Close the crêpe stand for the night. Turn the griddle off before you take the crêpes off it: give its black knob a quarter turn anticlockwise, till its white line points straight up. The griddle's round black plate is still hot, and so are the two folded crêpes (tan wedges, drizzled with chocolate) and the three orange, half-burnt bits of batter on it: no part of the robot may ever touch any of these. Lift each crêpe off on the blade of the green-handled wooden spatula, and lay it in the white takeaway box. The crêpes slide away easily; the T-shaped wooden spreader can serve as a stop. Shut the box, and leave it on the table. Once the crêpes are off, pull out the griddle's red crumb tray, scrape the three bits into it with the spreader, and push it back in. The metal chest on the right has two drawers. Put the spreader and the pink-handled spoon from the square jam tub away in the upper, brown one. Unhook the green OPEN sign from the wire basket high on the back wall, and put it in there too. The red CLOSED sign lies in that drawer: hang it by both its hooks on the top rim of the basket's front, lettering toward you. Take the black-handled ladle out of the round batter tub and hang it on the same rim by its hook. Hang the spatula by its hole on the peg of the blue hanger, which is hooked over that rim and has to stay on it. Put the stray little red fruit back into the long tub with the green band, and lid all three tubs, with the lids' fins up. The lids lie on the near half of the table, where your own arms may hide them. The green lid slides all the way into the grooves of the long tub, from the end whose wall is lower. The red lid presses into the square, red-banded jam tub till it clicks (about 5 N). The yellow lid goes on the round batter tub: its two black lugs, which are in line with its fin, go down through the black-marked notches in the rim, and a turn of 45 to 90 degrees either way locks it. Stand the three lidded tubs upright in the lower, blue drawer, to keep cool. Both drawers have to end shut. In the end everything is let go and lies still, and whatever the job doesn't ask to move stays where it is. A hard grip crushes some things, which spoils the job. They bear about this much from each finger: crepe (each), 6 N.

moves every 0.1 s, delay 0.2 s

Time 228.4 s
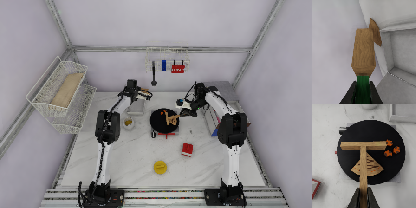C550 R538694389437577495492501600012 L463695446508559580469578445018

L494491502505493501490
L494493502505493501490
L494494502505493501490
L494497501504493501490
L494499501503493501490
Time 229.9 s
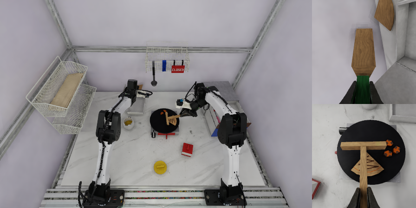C550 R538694389437577495492501600012 L457694450492551586473582449018

L501515497500496499490
L501512497500497499490
L501510497500497500490
L501508498
L501507498
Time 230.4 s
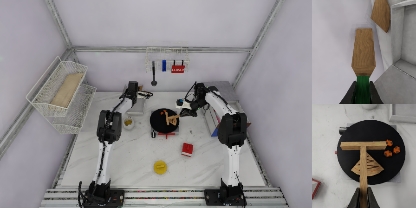C550 R538694389437577495492501600012 L457696450491551586473582449018

L501507497
L501507497
L502507497
L501503499
hold
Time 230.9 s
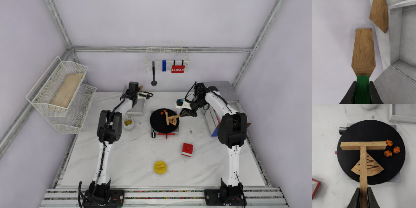C550 R538694389437577495492501600012 L458698450490551585474581448018

hold
hold
hold
hold
L500503499
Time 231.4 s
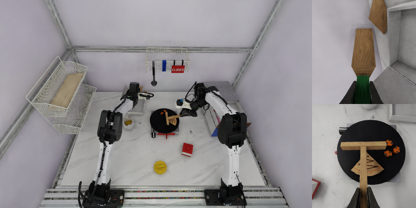C550 R538694389437577495492501600012 L458698450489551586475582448018

L501505499
L502507499
L503508498
L503506499
L503504499
L503503499
L503503498
